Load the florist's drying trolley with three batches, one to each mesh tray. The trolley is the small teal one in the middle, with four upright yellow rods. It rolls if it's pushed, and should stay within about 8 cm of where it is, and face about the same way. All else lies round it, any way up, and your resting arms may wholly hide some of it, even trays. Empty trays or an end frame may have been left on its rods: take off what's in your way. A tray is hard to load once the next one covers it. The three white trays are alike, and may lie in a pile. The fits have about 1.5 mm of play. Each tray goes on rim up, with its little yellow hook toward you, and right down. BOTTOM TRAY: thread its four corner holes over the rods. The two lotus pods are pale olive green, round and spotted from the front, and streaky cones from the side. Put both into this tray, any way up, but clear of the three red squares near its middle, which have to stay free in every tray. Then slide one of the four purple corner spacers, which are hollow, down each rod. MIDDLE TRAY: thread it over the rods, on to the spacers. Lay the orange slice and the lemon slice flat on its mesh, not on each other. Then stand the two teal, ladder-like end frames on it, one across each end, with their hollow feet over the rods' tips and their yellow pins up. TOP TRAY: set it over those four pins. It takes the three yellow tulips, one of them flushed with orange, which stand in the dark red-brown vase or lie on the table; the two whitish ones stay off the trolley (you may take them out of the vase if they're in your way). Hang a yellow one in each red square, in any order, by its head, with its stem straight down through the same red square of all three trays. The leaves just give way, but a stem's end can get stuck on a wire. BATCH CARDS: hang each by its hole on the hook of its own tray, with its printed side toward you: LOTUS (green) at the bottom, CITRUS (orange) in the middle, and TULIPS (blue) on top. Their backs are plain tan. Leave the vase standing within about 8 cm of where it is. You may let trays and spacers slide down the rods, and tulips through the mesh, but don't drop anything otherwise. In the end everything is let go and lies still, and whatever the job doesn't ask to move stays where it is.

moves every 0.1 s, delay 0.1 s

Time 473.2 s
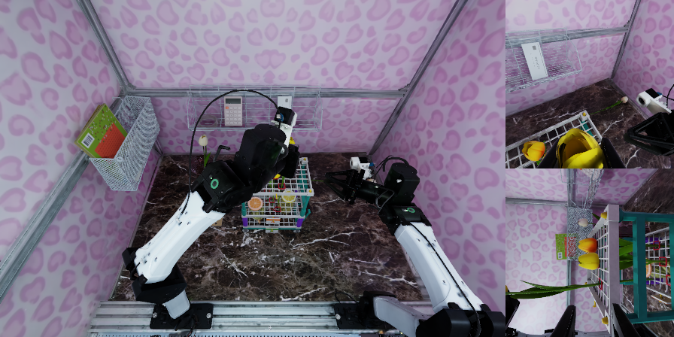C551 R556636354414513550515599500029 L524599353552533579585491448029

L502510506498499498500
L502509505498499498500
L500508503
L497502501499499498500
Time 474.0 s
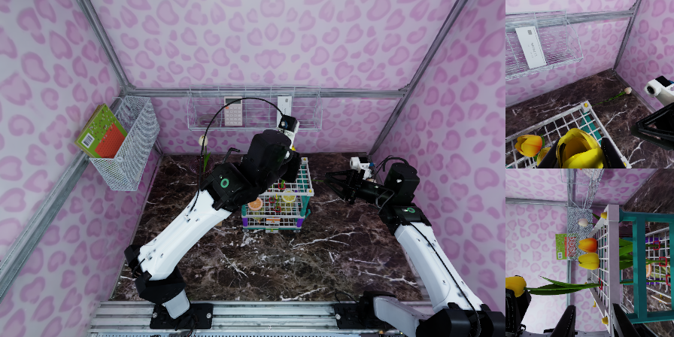C551 R556636354414513550515599500029 L526608355550539577585493448029

L495491499501499496500
L495491499501499496500
L495491498501499496500
L495491498501499496500
L496493499501499497500
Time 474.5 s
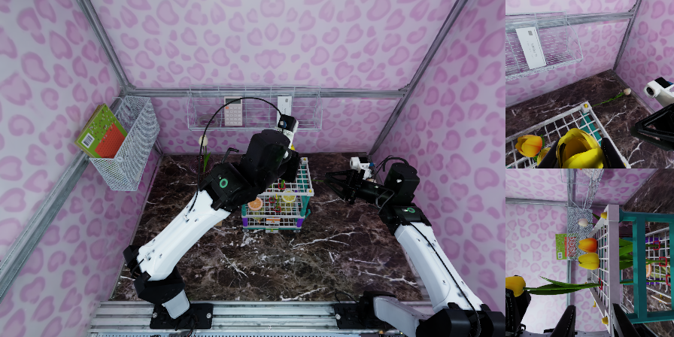C551 R556636354414513550515599500029 L525607355551538577585491448029

L498496500
hold
L501504501
L501503501
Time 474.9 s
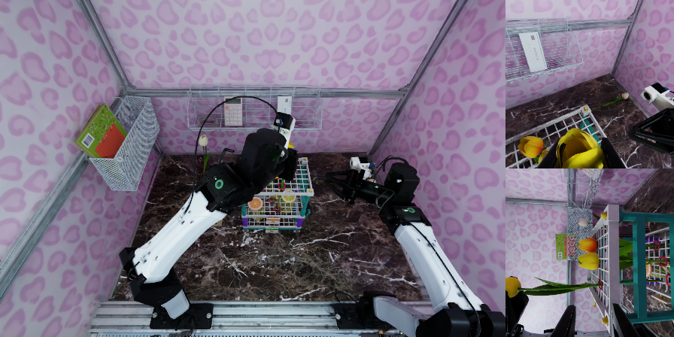C551 R556636354414513550515599500029 L524605355551536578585489449029

L501502500
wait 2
L501501501
L501501502500500499500
L501503502
L502505503500500498500
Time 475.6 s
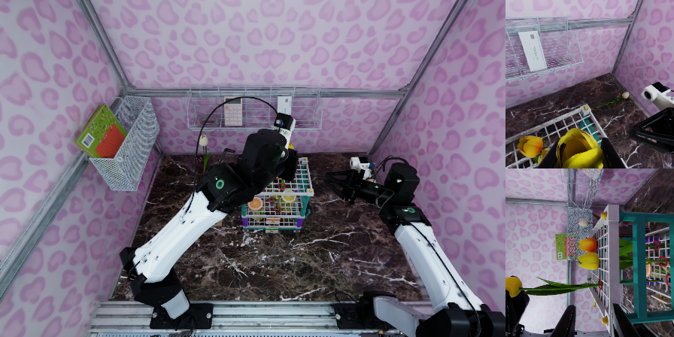C551 R556636354414513550515599500029 L525606355551536578585489449029

L500506502
L499504500
L498499499502500497500
L498498498502501497500
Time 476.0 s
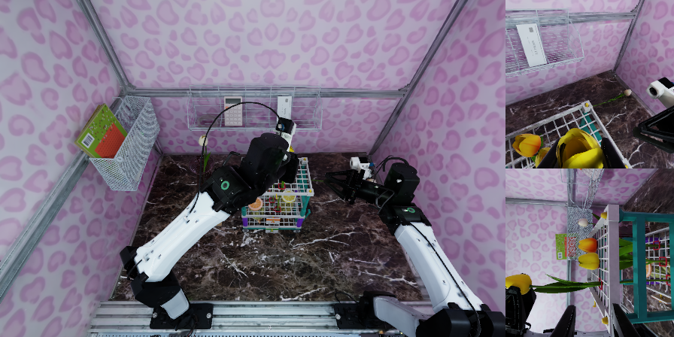C551 R556636354414513550515599500029 L525610356550538578586490449029

L498499499502501497500
L498501499
L499502500
L499502500
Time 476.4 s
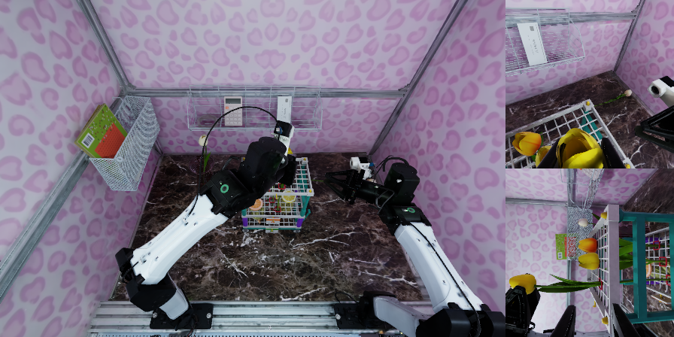C551 R556636354414513550515599500029 L524612356550537578586489450029

L499501499
L499502499
L499501499
L499501499
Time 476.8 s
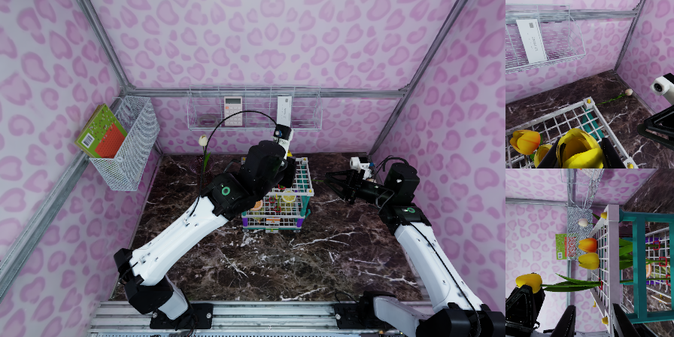C551 R556636354414513550515599500029 L524615356550537578586489450029

L499502499
L498502499
L498502499
L499502499
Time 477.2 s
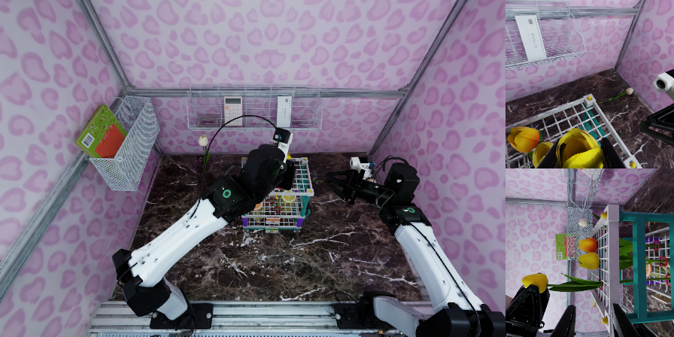C551 R556636354414513550515599500029 L524617356551537578586489450029

L499502499
L499502499
L499502499
L499502499
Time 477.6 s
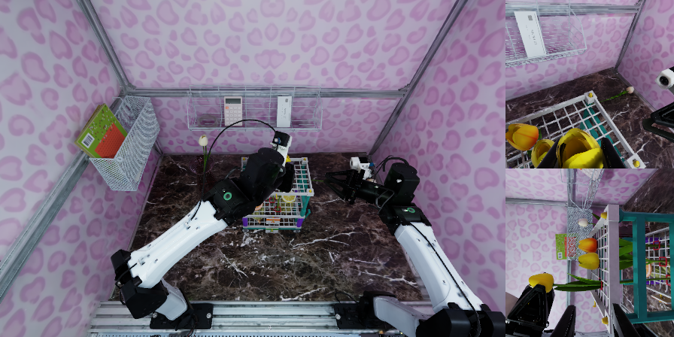C551 R556636354414513550515599500029 L524620356551537578586489450029

L499502499
L499502499
L499503499
L499502499
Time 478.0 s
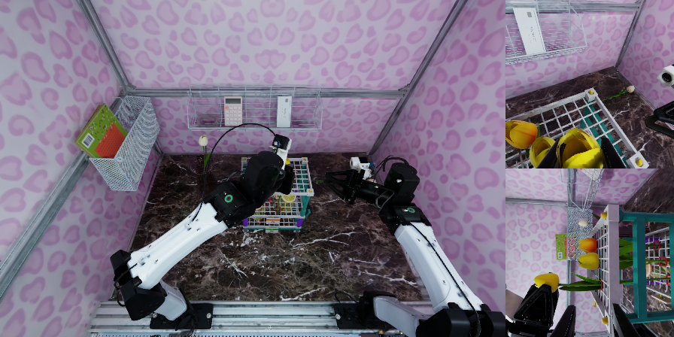C551 R556636354414513550515599500029 L524622356551537578586489450029

L499503499
L499502499
L499502499
L499502499
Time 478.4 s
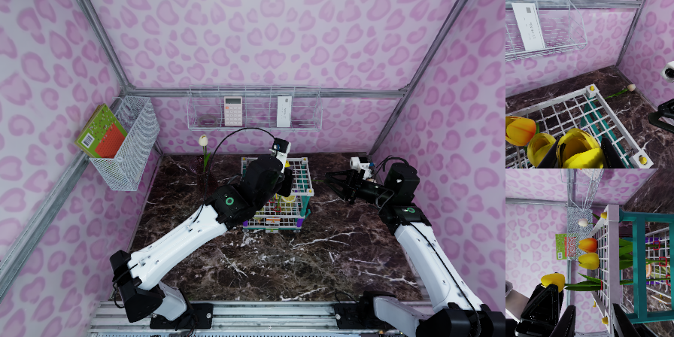C551 R556636354414513550515599500029 L524625356551537578586489450029

L498503499
L498503499
L498503499500500499500
L499502499
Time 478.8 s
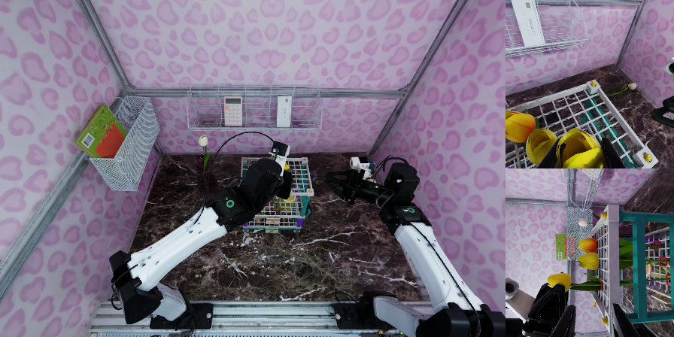C551 R556636354414513550515599500029 L524628356550537578586489450029

L499502498
L499502498
L499499498
L499496498
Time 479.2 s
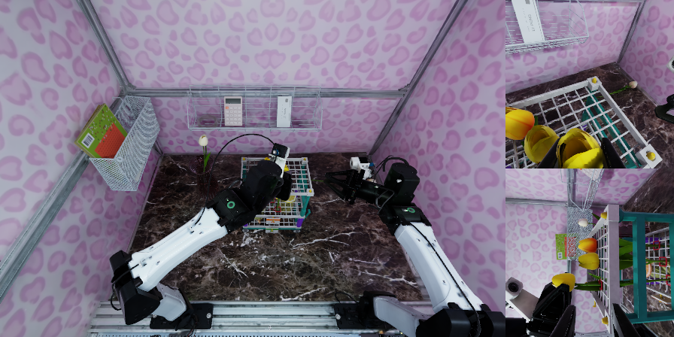C551 R556636354414513550515599500029 L524629356550537578586489450029

L499495498
L499496498
L500497498
hold
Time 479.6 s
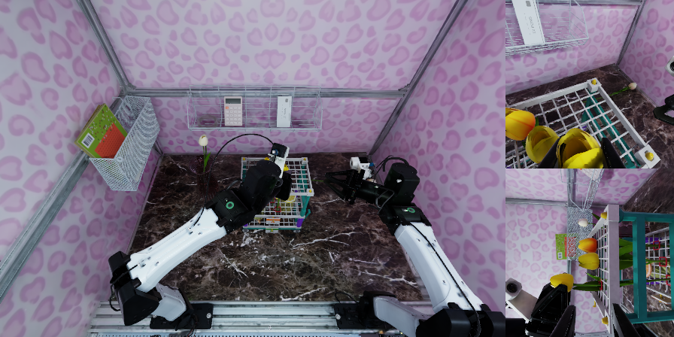C551 R556636354414513550515599500029 L524628356551536578586488450029

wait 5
L501501500
L501502500
L501504501501501500500
L501506501
L501507501
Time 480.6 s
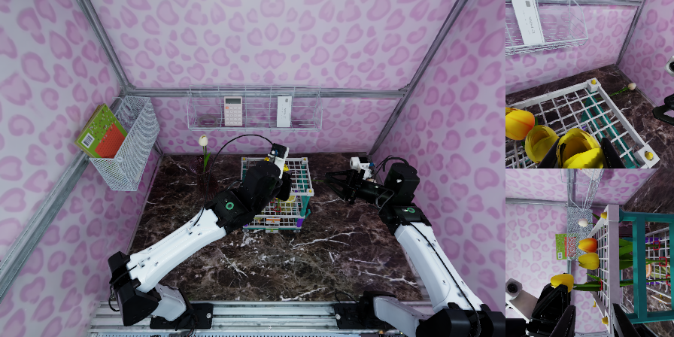C551 R556636354414513550515599500029 L524629356551536578586488450029

L500505501
L499502501
L499502500
L499502501
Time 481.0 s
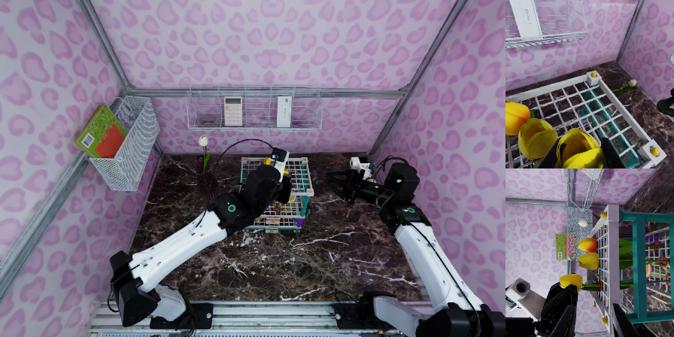C551 R556636354414513550515599500029 L524633355551537577585488449029

L499503501
L499504501
L499504501
L498503500
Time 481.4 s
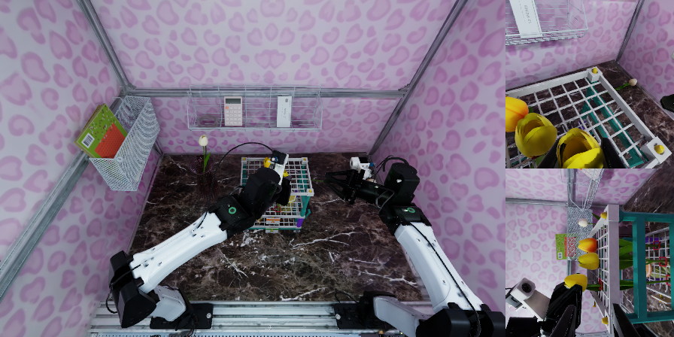C551 R556636354414513550515599500029 L524636355551537577585488449029

L498503500
L498503500501500500500
L498502501
hold
